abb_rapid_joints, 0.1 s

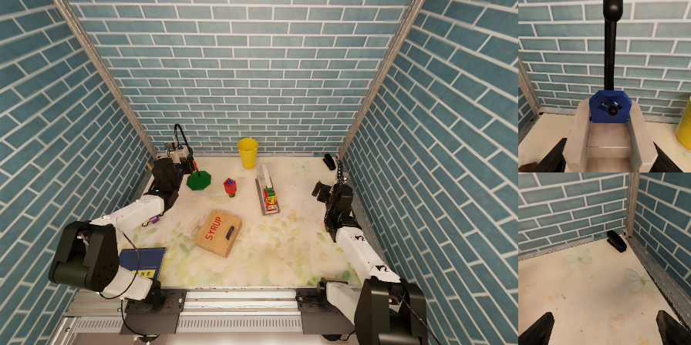R joints -5 68 34 12 10 9, 377 -369 191, 90 -26 -36, -31 -95 -9, 96. L joints -9 92 55 28 -14 -3, 496 265 254, 99 9 -13, 9 -100 1, 68. Camera -58 -60 801, 64 -1 -77, -1 -100 1
T_ROB_R: MoveAbsJ [-5.0,67.9,34.4,12.1,10.0,9.0], vmax, fine, tool0;
T_ROB_R: g_MoveTo 95.6;
T_ROB_L: MoveAbsJ [-9.1,92.0,55.5,28.3,-13.8,-2.7], vmax, fine, tool0;
T_ROB_L: g_MoveTo 68.2;

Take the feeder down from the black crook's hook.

T_ROB_L: MoveAbsJ [-9.1,92.0,55.5,28.4,-13.8,-2.7], vmax, fine, tool0;
T_ROB_L: g_MoveTo 36.0;
